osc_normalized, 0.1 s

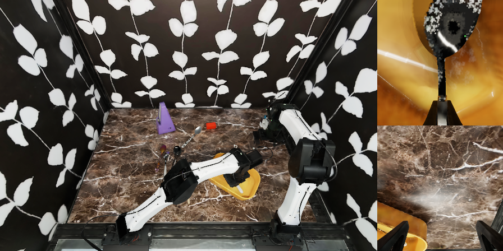R 380 -325 124, -1 0 -100, -2 -100 0, 92. L 219 -169 41, 4 -15 -99, 43 -89 15, 12. Camera -117 60 877, 63 0 -77, 0 -100 1

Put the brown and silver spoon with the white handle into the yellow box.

[0.000, 0.000, 0.000, 0.000, 0.000, 0.000, -1.00, -0.002, 0.005, -0.019, 0.007, 0.001, 0.001, 0.88]
